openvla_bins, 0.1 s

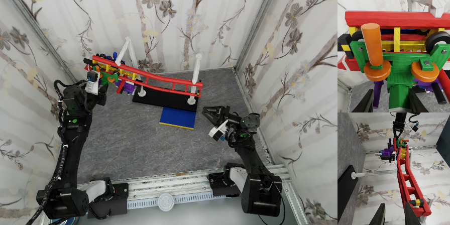R 162 -6 772, -93 -33 12, 8 -53 -84, 25. L -302 -124 784, 17 -69 70, 95 31 8, 46. Camera 961, -2 -51 -86

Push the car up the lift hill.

128 128 128 128 128 128 65 127 128 128 128 128 128 121
